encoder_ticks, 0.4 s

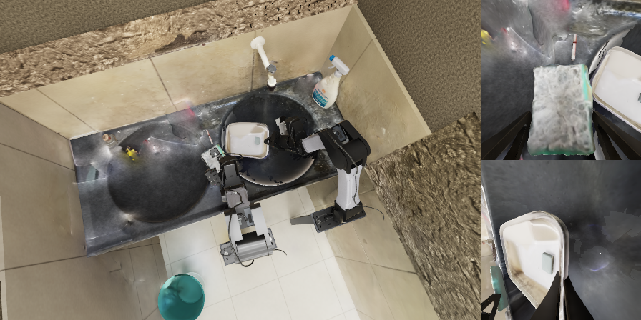R joints 9 125 50 23 -28 44, 405 -40 -54, 45 56 -70, -25 -67 -70, 4. L joints -4 91 27 16 -11 -13, 344 203 21, 66 15 -73, 22 -98 0, 91. Camera 69 201 1025, 26 -9 -96, -31 -95 0
2149,3476,2617,2304,1725,2544,4,2002,3079,2351,2231,1924,1899,91

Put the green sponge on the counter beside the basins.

2149,3476,2617,2304,1725,2544,0,2013,3143,2382,2278,1926,1901,92
